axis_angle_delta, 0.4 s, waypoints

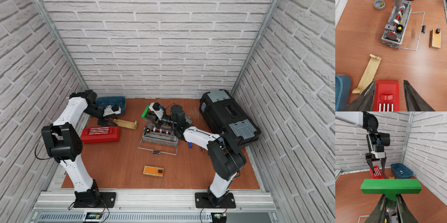R 370 48 256, 37 92 -10, 93 -37 8, 19. L 380 245 180, 6 -62 -79, -100 -9 -1, 46. Camera -123 -59 886, 64 0 -77, 0 -100 1

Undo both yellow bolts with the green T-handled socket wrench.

right position: 1.8 -2.7 -1.8; rotation: -0.04 0.39 -0.92 23.5; gripper: 0.0
left position: 0.0 0.0 0.0; gripper: 4.6
